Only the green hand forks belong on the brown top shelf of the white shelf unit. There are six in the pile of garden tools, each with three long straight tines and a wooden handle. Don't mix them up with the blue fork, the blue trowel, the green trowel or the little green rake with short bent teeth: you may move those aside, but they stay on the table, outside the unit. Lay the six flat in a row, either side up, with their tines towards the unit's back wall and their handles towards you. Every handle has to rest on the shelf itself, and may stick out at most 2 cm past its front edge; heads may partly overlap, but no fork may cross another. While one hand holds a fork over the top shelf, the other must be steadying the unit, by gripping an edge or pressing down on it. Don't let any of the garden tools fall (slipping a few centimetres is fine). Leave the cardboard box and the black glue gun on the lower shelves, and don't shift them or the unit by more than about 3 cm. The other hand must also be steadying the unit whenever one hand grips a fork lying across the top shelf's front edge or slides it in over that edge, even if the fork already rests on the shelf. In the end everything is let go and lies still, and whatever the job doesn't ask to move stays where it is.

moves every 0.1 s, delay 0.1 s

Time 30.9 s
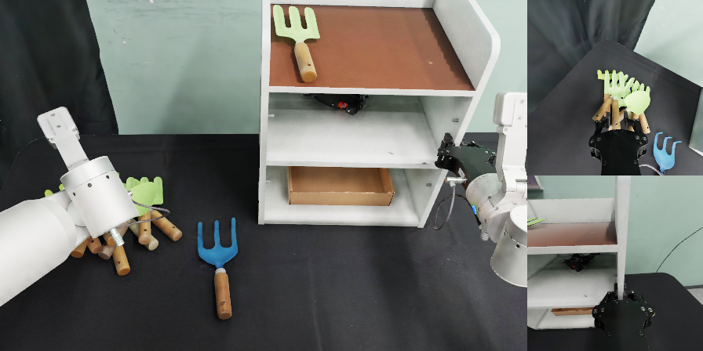C547 R582628393500521598600500501011e622641266 L437657375468577555581492558034e426580270

hold
L498509504
L496516507
L495518506499499499500
L497511503
L497509502
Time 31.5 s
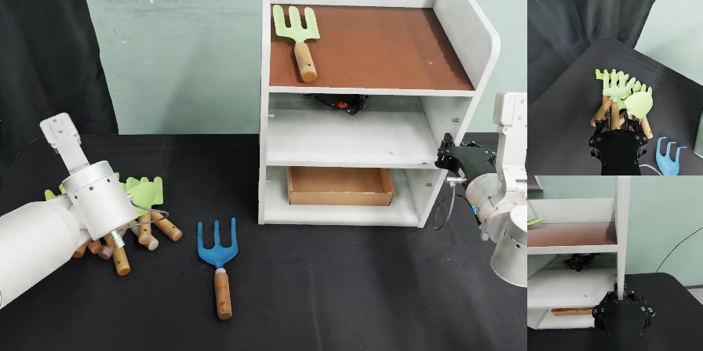C547 R582628393500521598600500501011e622641266 L436662377469578555581491558034e427582272

L498510502
L498510501
L498508501
L498508501
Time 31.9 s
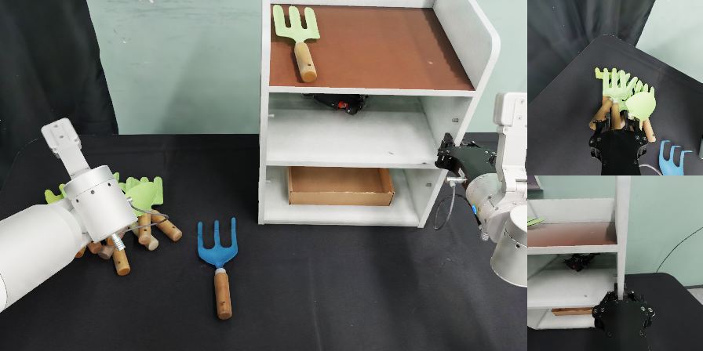C547 R582628393500521598600500501011e622641266 L435666378469578555581491558034e427583274

L498508501
L499508501
L499506501
L499503500
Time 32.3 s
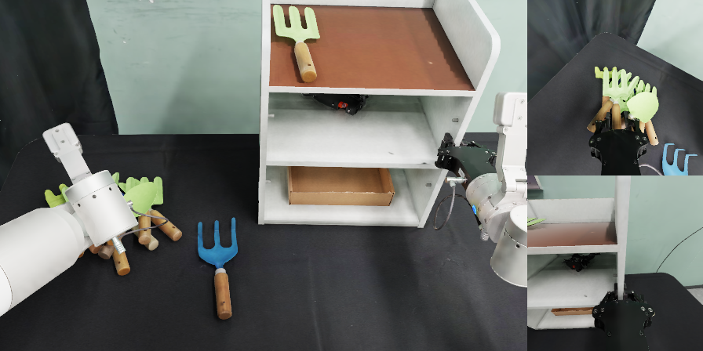C547 R582628393500521598600500501011e622641266 L435668379469578555581491558034e428584275

hold
hold
hold
L499500500500500500465
L499500500500500500465
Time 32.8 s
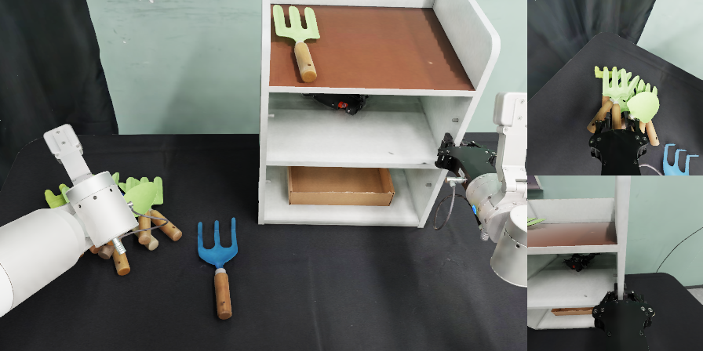C547 R582628393500521598600500501011e622641266 L434669379469578555581491558029e428584275

L499500500500500500477
L500500500500500500479
L500500500500500500479
L500500500500500500479
L500487500
L500474500
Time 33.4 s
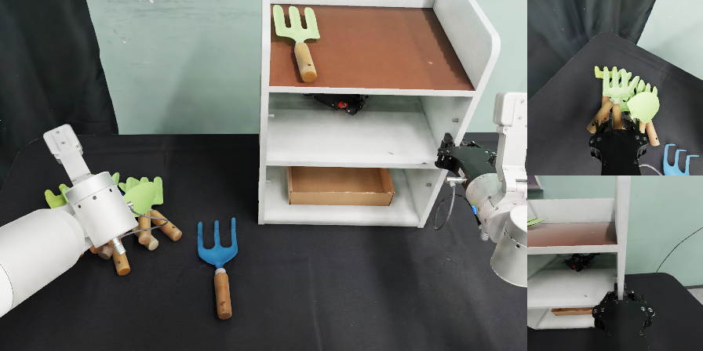C547 R582628393500521598600500501011e622641266 L434669379469578555581491558021e428584275

L500458503
L501451503
L501466504
L501486503
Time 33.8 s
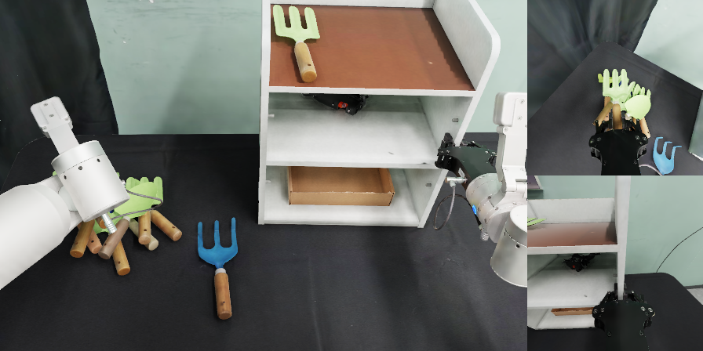C547 R582628393500521598600500501011e622641266 L434656378469579554581492559021e426580272

hold
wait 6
L511479504502503501490
L522458508503506502490
L529446512506507502490
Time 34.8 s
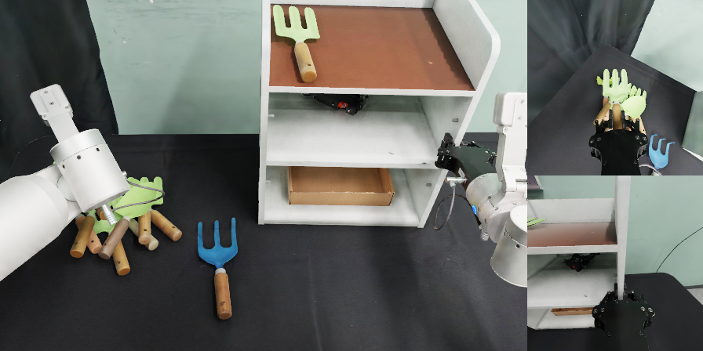C547 R582628393500521598600500501011e622641266 L437648379470577556582492556021e426579271

L529446510506507503490
L529447508506507503490
L530446509506508502490
L532447508506508501490
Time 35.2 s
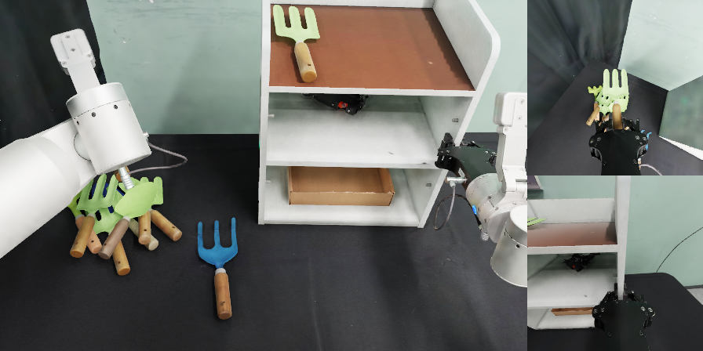C547 R582628393500521598600500501011e622641266 L448627382473572564588491547021e425576272

L532447508506508502490
L533449508506508502490
L535449508507508501490
L537450507507508501490
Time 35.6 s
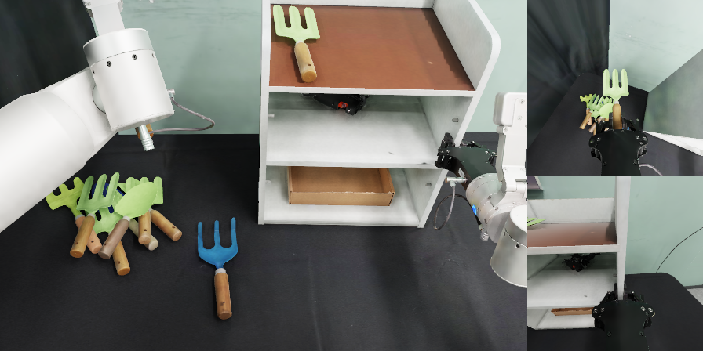C547 R582628393500521598600500501011e622641266 L460607384478566572592490537021e427573275

L538451507506508502490
L540453507506509502490
L542455508506509501490
L545459507506509501490
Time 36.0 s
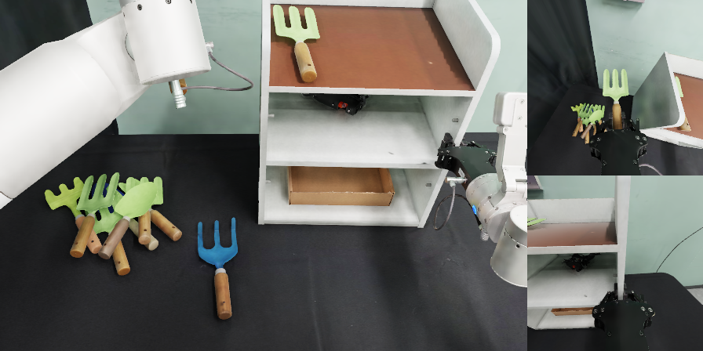C547 R582628393500521598600500501011e622641266 L476589387486560579596490525021e430569282

L547461508506509501490
L543471507504507501490
L537479507503506501490
L535483506503505500490
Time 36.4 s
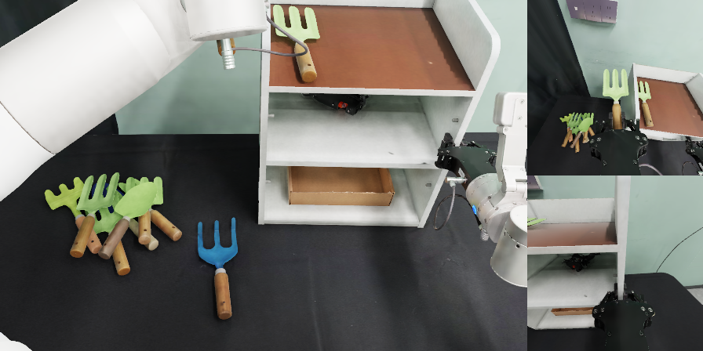C547 R582628393500521598600500501011e622641266 L493576389493555584599490514021e435564291

L522489504502503500490e509485509
L524491505502503500490e510483509
L529492506502503501490
L538492506501505501490
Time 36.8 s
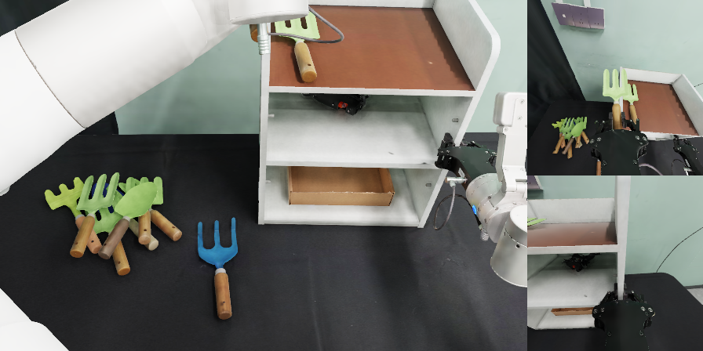C547 R582628393500521598600500501011e622641266 L502572391497553585599490510021e439560295

L524496505501503501490
L524499505501502501490
L531501506500502501490e518486513
L539502506500504501490e522484515
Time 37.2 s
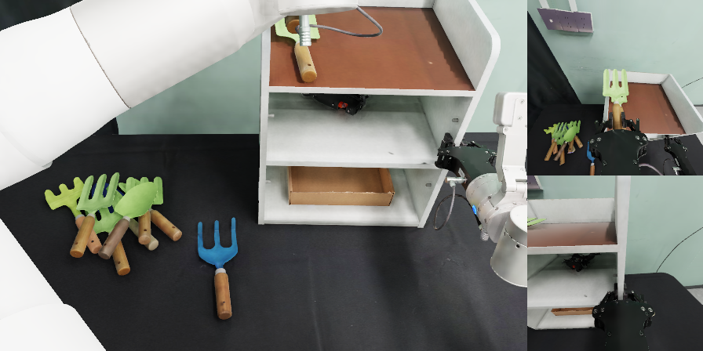C547 R582628393500521598600500501011e622641266 L515570393501551586600491504021e446557301

L524500505
L523504505500502501490
L529507506
L537510506500502501490
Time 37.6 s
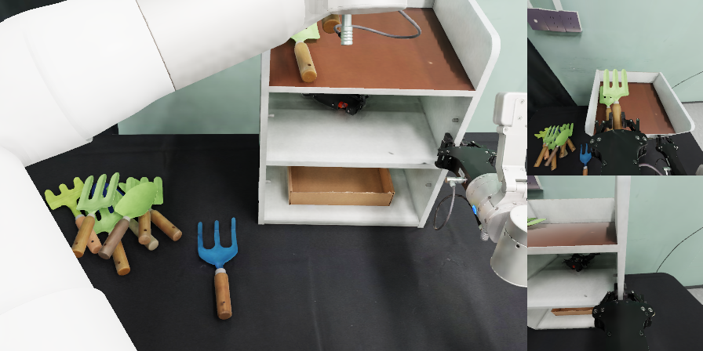C547 R582628393500521598600500501011e622641266 L525570395503551586600492501021e452554306

L525508504
L524510504499501501490e518492508
L528512506499501502490e524492510
L535514506499502502490
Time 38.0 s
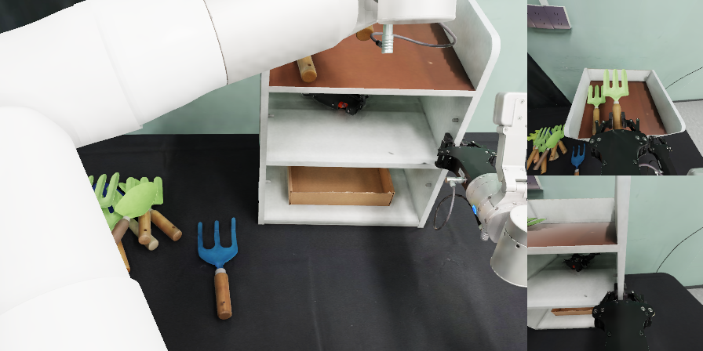C547 R582628393500521598600500501011e622641266 L538574397504552585600494499021e462552311

L523510504
L522513504499500501490
L527515506499500502490
L534520505
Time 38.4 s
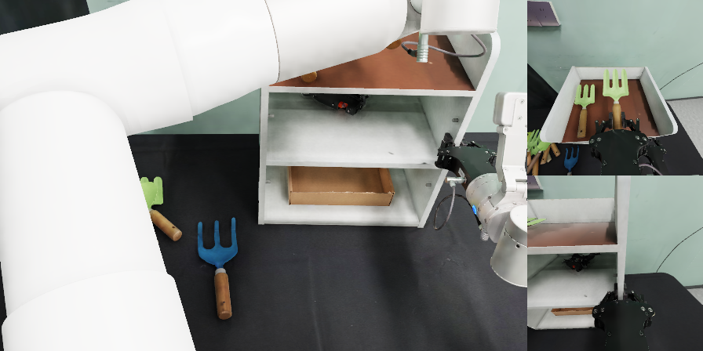C547 R582628393500521598600500501011e622641266 L548578399504553585600495498021e471552315

L522514503
L522516503498500501490
L524517505e526501505
L526519503498500502490
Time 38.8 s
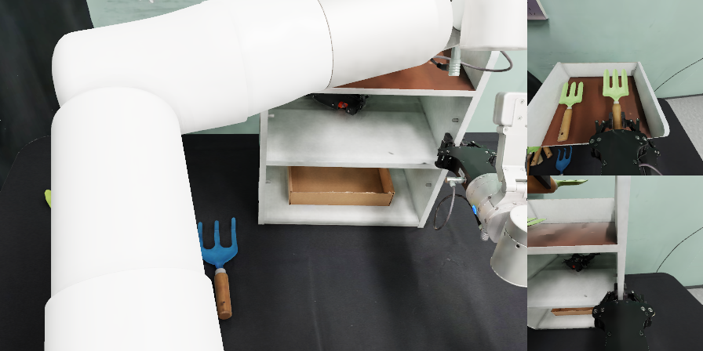C547 R582628393500521598600500501011e622641266 L557583400504554584600497497021e480553318

L520515503
L512509502
L506510503498501500490
L504511505496502500490
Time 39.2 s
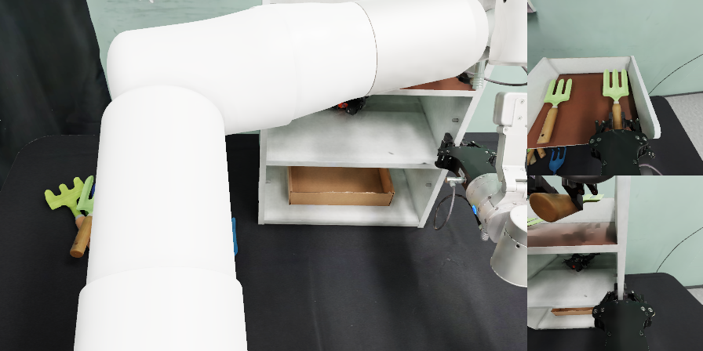C547 R582628393500521598600500501011e622641266 L565589401504556583600498497021e488554319

L504512505495502500490
L504509504496502500490
L503508503497502500490
L503507503e503510502
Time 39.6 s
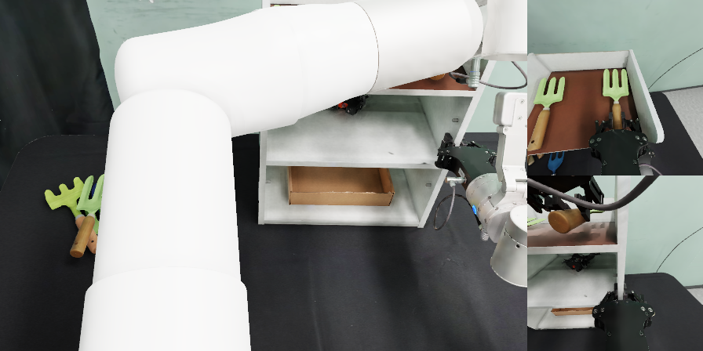C547 R582628393500521598600500501011e622641266 L567593403506560580600498494021e489555319

L503507503498501500490e503511502
L504509502496502500490
L503506502
L502502501
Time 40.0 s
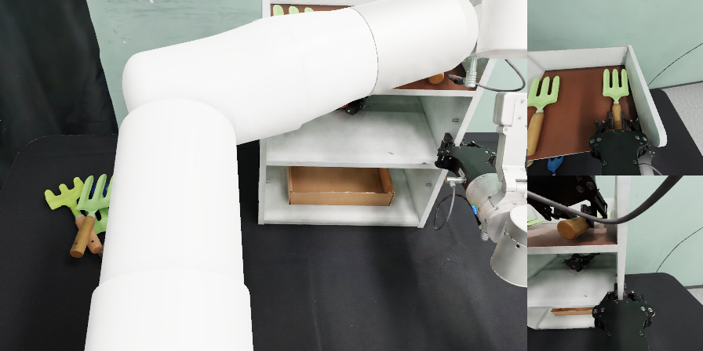C547 R582628393500521598600500501011e622641266 L568596404507563577600498492021e490558320

hold
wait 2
L501500500500500499514
L500500500500500499508
L500499500500500500507
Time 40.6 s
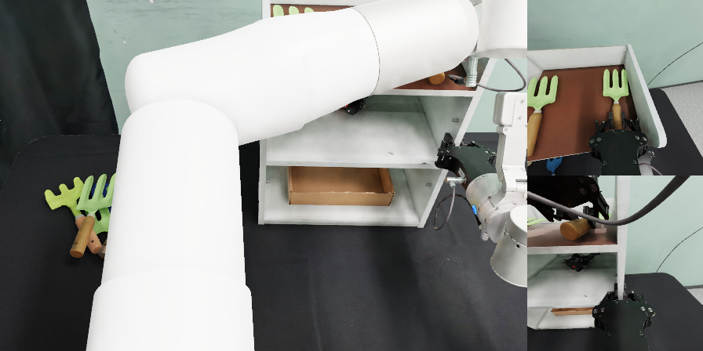C547 R582628393500521598600500501011e622641266 L568596404508563577600498492025e491558320

hold
L493484489503501500500
L486468478507501499500
L478473477505502498500e463496494
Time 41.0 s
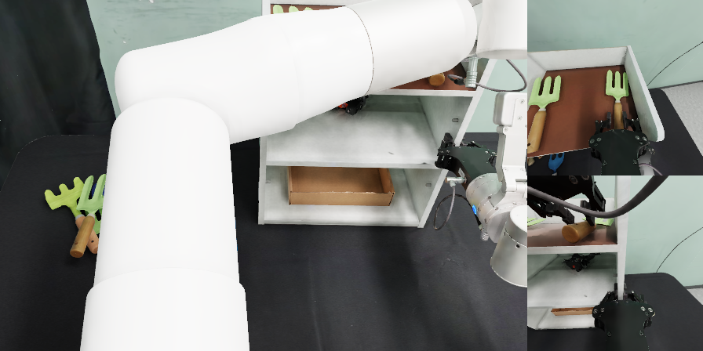C547 R582628393500521598600500501011e622641266 L567594402508563578600498491029e489557320

L472488479501503498500
L467497481499503499500
L478499487
L478500489499502499500
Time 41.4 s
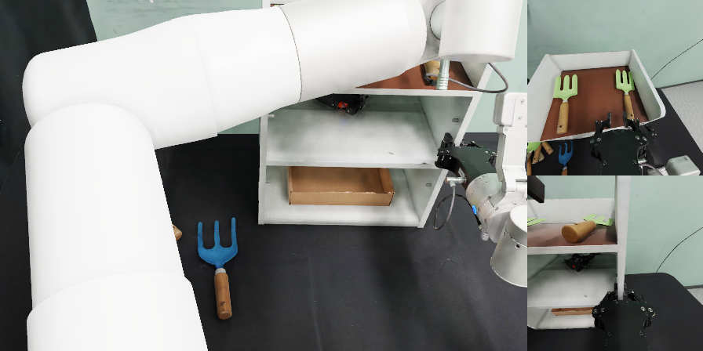C547 R582628393500521598600500501011e622641266 L556587393512559579599496488029e472557316

L473502486
L465503485499501499500
L478504489
L477506491499501499500
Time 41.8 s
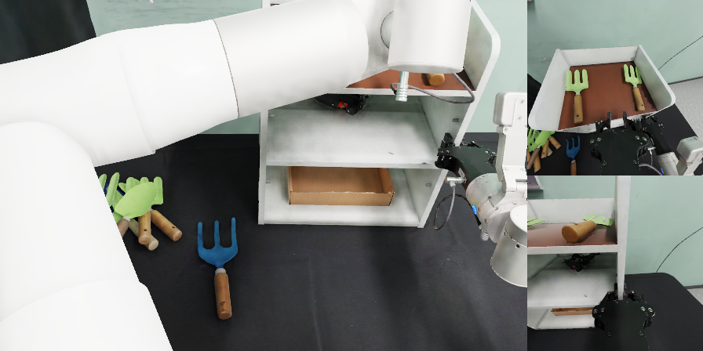C547 R582628393500521598600500501011e622641266 L546588388515560578599495485029e461558312

L472509489498501499500e471500482
L464510488e467500477
L477506492
L477508494499500500500
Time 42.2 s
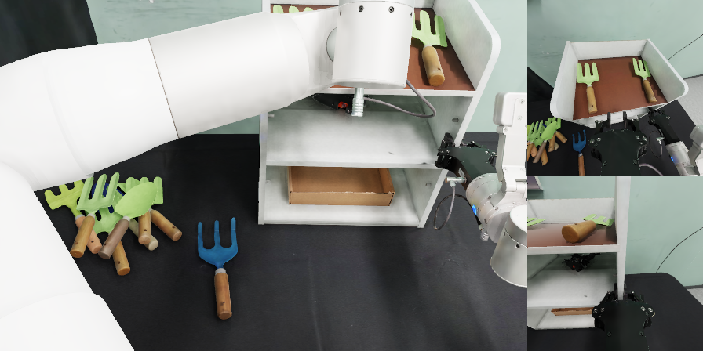C547 R582628393500521598600500501011e622641266 L535591384516562577599493485029e450559305

L472512493
L464516492498500499500
L477513493
L477513496
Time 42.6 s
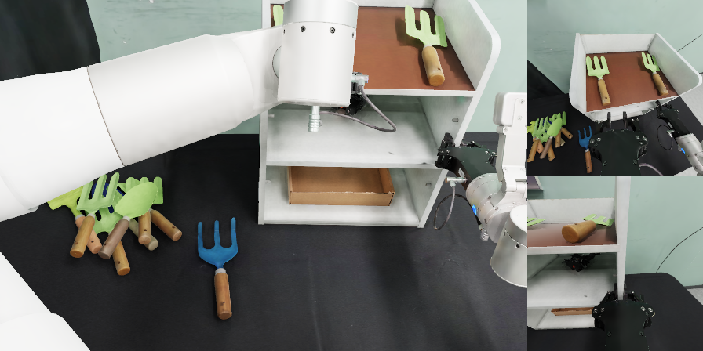C547 R582628393500521598600500501011e622641266 L526595381518562576598492484029e442561299

L473516495499499500500
L466521494498498500500
L478514495
L478515496498499500500
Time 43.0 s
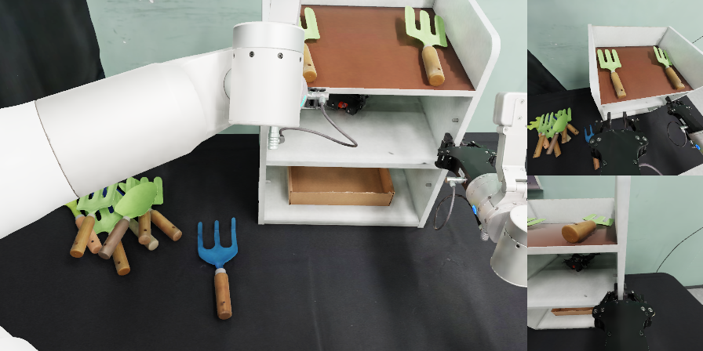C547 R582628393500521598600500501011e622641266 L515600380517563576599491485029e435565290

L474518496
L466523496498498500500
L478516496
L479516497
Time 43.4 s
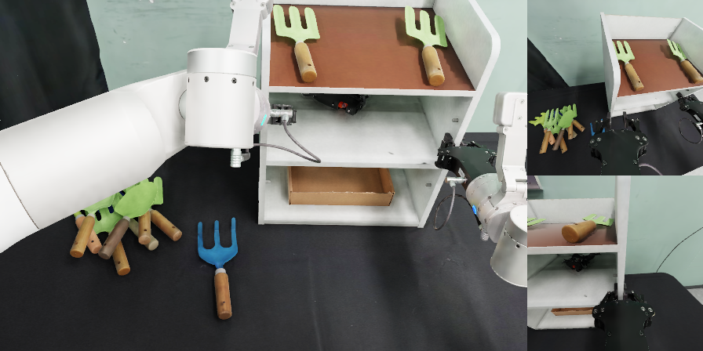C547 R582628393500521598600500501011e622641266 L505607379516564575599491487029e430567282

L475519498498499500500
L467525497497498500500
L478516498
L477517498498498500500
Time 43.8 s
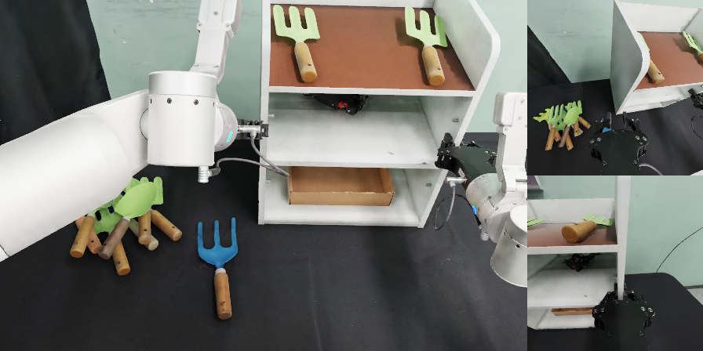C547 R582628393500521598600500501011e622641266 L496612378516565574599491487029e427569276

L474520499
L467525498498497501500
L478518498498498501500
L479517498498499500500
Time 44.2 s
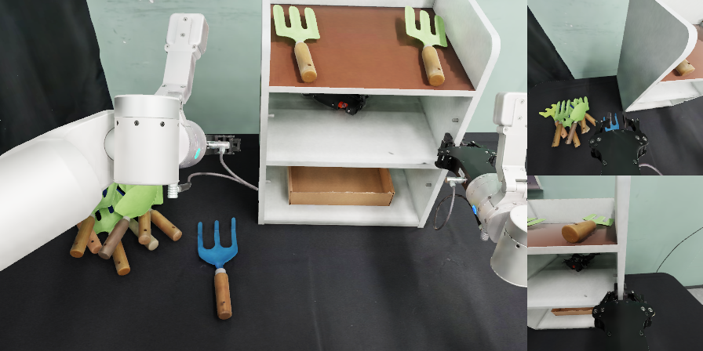C547 R582628393500521598600500501011e622641266 L486620378514566574599491490029e424571269

L474520499499499500500
L467526498498497500500
L478518498498498500500
L478517499498498500500
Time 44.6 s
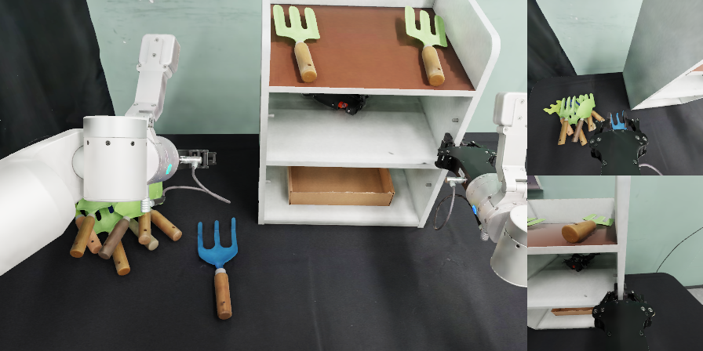C547 R582628393500521598600500501011e622641266 L476627378513567573599491491029e423572264

L474519499
L467525498498497500500
L478517498
L479517498
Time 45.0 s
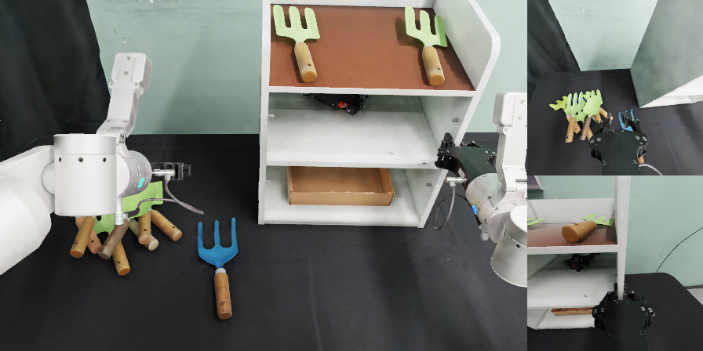C547 R582628393500521598600500501011e622641266 L467634378511568572599490493029e423573261

L474519499
L466525497498497501500
L478517497498497500500
L480516497
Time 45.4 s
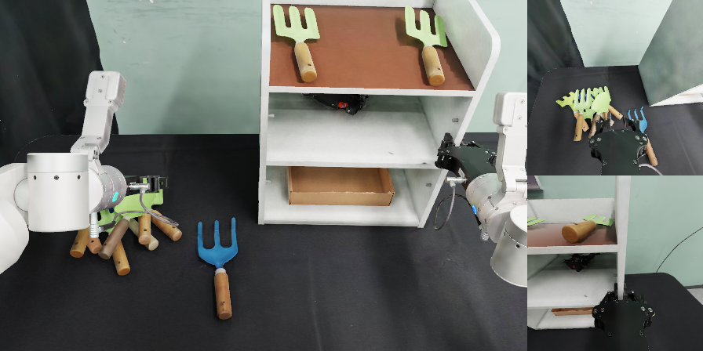C547 R582628393500521598600500501011e622641266 L458640377510569572599491495029e422573259

L474519498
L466524496498498501500
L477517496
L478515496
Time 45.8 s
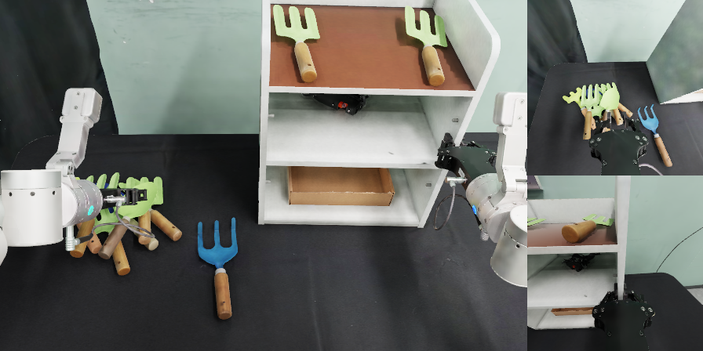C547 R582628393500521598600500501011e622641266 L448648377509570571599491496029e422573258

L473518496500499500500
L467521494
L478516495498498501500
L481513496
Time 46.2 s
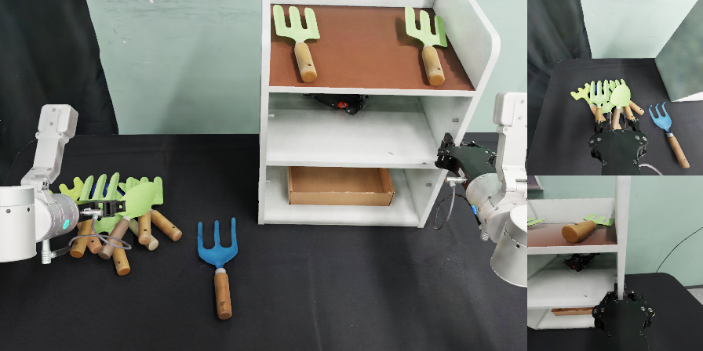C547 R582628393500521598600500501011e622641266 L439653376509570571599490497029e422574257

L484511496e500505498
L484511495e500505497
L487510496
L489508497
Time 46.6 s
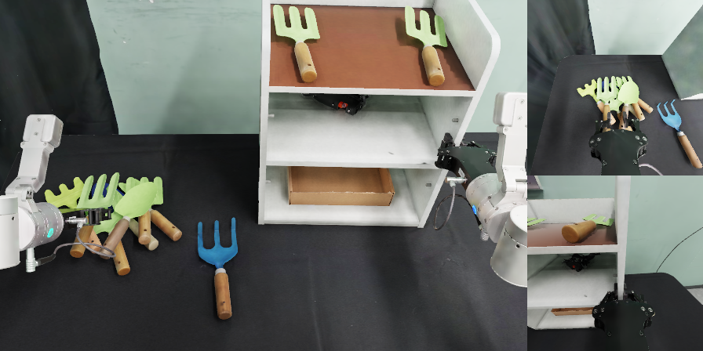C547 R582628393500521598600500501011e622641266 L433657375508571570600491498029e422575257

L491505498
L493505498
L493505498
L493505498
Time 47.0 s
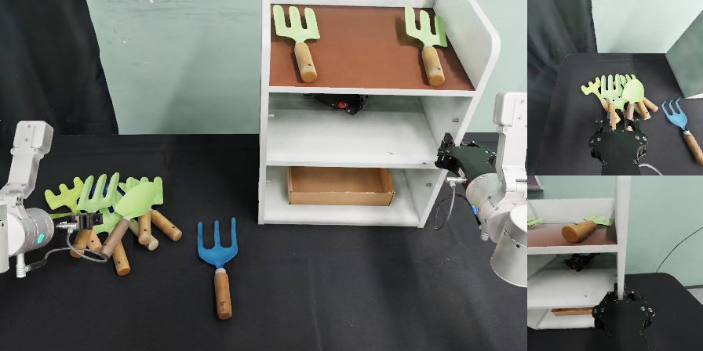C547 R582628393500521598600500501011e622641266 L429660374508571570600491498029e422575257

L494505498
L496504498
L498503499
hold
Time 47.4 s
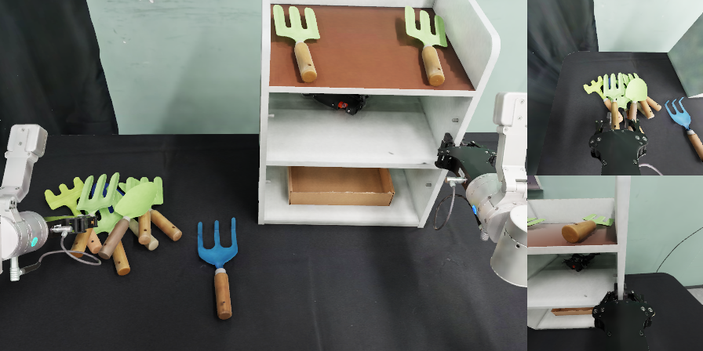C547 R582628393500521598600500501011e622641266 L426661373507571570600491498029e422576257

hold
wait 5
L500509505499500500506
L500516508499500500506
L501517508
